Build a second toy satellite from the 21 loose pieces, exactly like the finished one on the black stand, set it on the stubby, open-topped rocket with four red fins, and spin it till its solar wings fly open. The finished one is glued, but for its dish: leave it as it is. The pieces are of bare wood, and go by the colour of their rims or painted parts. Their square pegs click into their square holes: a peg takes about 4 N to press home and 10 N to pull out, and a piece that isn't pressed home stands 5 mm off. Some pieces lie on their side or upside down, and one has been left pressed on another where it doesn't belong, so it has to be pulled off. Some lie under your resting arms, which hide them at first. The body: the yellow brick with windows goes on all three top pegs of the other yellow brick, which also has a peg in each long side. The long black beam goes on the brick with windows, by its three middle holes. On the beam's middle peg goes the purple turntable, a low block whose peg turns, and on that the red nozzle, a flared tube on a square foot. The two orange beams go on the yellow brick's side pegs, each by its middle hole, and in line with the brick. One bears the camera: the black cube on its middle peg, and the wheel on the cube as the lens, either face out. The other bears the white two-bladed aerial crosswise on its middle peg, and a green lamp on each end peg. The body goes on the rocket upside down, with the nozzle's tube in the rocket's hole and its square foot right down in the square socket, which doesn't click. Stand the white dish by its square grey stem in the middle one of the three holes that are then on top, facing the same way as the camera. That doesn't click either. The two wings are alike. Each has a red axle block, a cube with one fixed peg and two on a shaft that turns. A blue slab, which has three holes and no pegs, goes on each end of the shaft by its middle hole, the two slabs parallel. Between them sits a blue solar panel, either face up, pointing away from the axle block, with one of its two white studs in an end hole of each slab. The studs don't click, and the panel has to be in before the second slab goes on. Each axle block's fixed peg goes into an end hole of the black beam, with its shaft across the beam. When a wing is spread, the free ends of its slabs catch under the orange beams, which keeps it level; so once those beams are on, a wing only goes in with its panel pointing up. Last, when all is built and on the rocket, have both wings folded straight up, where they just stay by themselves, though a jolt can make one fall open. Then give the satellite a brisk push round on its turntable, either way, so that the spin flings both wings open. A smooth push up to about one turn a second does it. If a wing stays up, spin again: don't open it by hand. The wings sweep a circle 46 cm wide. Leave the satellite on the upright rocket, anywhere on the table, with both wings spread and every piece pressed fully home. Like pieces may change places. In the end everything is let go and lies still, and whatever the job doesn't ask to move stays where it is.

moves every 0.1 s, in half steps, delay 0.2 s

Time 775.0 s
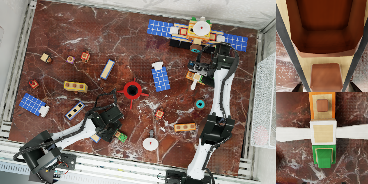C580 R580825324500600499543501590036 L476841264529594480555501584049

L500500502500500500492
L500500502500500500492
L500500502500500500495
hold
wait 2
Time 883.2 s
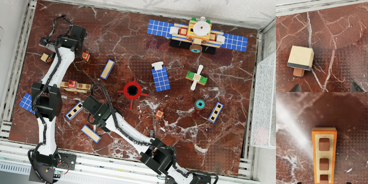C580 R471828278500600500562500579047 L402830358429567523530499595053

L504480461514512528500
L519464467519512519500
L529454479523514515500
L518456499522508509500
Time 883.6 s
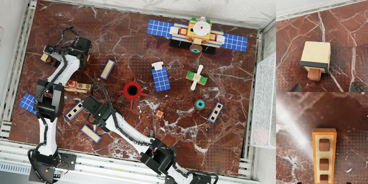C580 R471828278500600500562500579047 L401837349421556524534507594053

L503464506517502507500
L489468510513498506500
L485470506511496504500
L486472504509496505500
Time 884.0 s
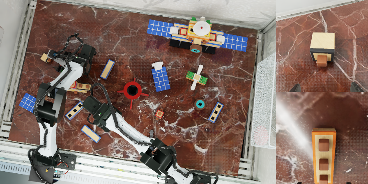C580 R471828278500600500562500579047 L404836348421553530537503593053

L488472504507496505500
L490470504507498505500
L492472503507498505500
L492472503505498503500
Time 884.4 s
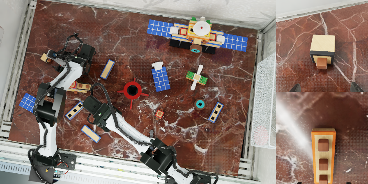C580 R471828278500600500562500579047 L403836348420552530536502593053

L492472503505498503500
L494474503
L497476505
L499478504
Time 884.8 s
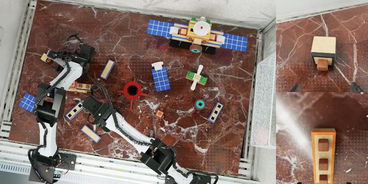C580 R471828278500600500562500579047 L402835347419551530536502593053

L501484506
L501490504
hold
hold
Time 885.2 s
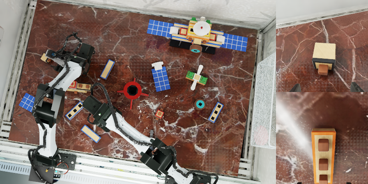C580 R471828278500600500562500579047 L402832348419550531535500594053

hold
hold
hold
hold
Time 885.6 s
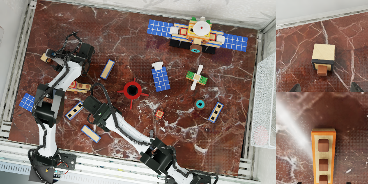C580 R471828278500600500562500579047 L402832348419550530535500594053

L486510504
L473516510
L458524515
L450534516498500500500
L456538517
L466538517
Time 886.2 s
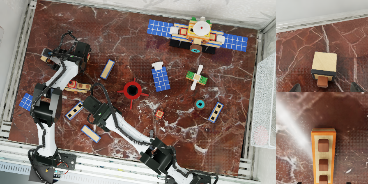C580 R471828278500600500562500579047 L396834350418550529533499595053

L478538514496506501500
L487540508494506499500
L495538505494506499500
L500538500492506499500
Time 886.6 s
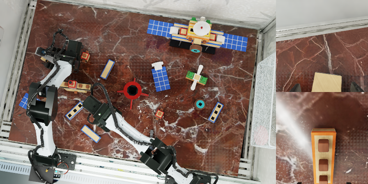C580 R471828278500600500562500579047 L390834352418549529532497595053

L504540497492506499494
L505540495490504500494
L505538493490504498500
L505538493490504498500
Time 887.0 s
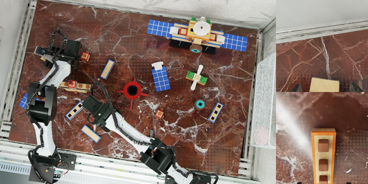C580 R471828278500600500562500579047 L390834353418548530533496594049

L505538493490504500500
L503532493492504499500
L503520495496502499492
L502504500500502498492
